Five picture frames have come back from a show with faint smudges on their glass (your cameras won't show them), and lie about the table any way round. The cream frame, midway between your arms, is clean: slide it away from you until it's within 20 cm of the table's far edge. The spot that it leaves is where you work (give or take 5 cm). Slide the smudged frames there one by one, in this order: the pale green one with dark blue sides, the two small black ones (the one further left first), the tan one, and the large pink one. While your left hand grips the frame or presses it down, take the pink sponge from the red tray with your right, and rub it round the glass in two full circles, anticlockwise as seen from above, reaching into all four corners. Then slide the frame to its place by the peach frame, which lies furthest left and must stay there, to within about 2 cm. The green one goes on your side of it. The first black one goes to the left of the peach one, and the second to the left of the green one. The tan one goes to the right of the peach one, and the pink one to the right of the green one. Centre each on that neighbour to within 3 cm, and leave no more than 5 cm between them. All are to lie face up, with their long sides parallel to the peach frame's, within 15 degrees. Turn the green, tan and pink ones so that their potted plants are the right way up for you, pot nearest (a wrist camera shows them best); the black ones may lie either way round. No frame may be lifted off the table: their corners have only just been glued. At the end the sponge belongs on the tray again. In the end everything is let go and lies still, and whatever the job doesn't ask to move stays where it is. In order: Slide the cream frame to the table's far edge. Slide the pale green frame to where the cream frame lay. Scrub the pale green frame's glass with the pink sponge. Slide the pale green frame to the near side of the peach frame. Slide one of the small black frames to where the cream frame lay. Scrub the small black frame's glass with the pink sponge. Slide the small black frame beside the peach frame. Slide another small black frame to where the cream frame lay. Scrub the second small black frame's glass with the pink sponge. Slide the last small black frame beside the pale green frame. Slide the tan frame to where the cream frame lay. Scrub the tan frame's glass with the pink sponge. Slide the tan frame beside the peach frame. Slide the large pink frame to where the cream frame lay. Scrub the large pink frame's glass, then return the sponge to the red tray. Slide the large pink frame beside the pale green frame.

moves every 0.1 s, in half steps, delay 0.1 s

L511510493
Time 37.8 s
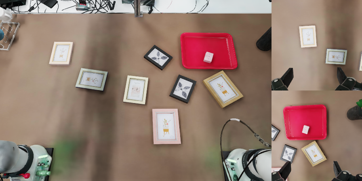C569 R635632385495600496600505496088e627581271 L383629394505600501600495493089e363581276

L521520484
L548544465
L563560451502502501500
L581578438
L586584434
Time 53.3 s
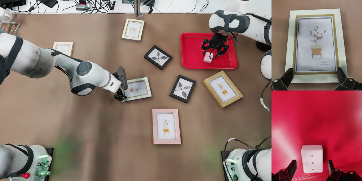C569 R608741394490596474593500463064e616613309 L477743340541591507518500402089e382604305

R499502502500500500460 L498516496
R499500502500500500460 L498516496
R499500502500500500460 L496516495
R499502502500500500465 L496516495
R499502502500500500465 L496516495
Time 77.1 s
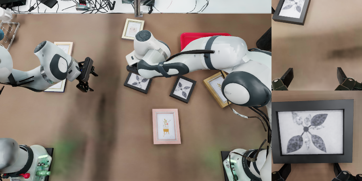C569 R503748370500600500407500536088e584624303 L436729346544590492482500402089e368585284

R474498446500476500500
R479496456500480500500
R490496473502488501500
R495498481502494501500
R501500491
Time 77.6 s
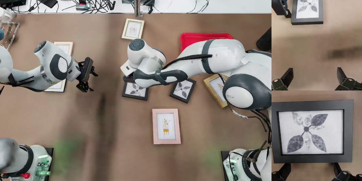C569 R497747359500600499402500518088e583622301 L436729346544590492482500402089e368585284

R500498496
hold
hold
hold
hold
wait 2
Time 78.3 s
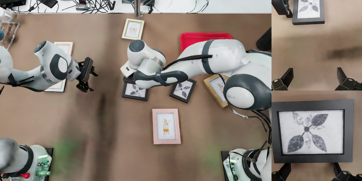C569 R496747358500600500402500517088e583621300 L436729346544590492482500402089e368585284

hold
hold
R501486503 L502500501
R501472505 L504500500
R509446512498504499500 L509500501
R514434515498508499500 L513500501
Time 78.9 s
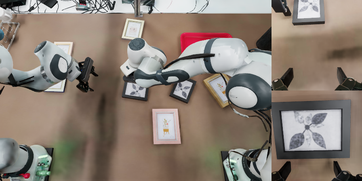C569 R497743359500600500402500518088e584619300 L437729346544590492482500402089e368585284

R529448517497522501483 L519502499
R542474515495536501483 L522502501
R563498518495552501485 L527502502
R576500525495564501495 L530502501
R585498521493568500500 L535504499
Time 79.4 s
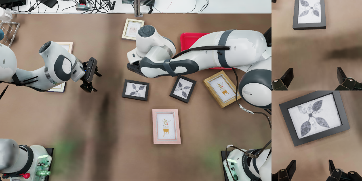C569 R508734365499600497414501551071e590612299 L442729345544589492482500402089e369586286

R585498521493572500500 L537506500
R584498523494572499500 L543506502
R582498522492570498500 L543506502
R581498523492572498500 L547504502
R585498525490572497500 L546506501
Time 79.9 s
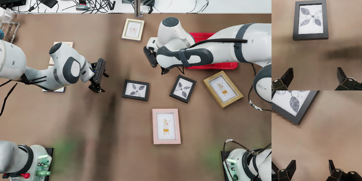C569 R532734371497600492466507594071e598605298 L453731345544589492482500402089e372589290

R584498523491572495500 L547506499
R581496523491572495500 L547506499
R583496524492570493500 L547506502
R583498524490570494500 L545506503
R583498524488570493500 L540506502
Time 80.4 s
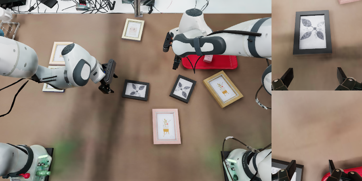C569 R555733378495599487535514593071e604603298 L466732344544589492482500402089e378593294

R580496525489570491500 L538504501
R581496528490570490500 L537506500
R577498526490570490500 L534508501
R582500526489572491500 L529510503
R583500529487570490500 L526510503
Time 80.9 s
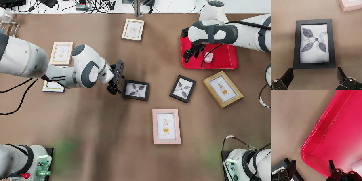C569 R578733385493598481587515547071e609603300 L475733344544589492482500402089e383596296

R580498530488568489500 L520512502
R577498530489568487500 L518514501
R567498524491560488500 L511516502
R560498523490552490500 L508516502
R544498520491542492500 L503512502
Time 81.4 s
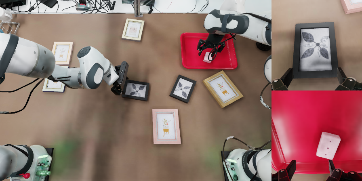C569 R600733391491597476599505485071e613606304 L480737343544589492482500402089e386599298

R534500517492532493500 L503510502
R521500512496520495500 L503506502
R511500509498512499500 L501506503
R501498505
hold
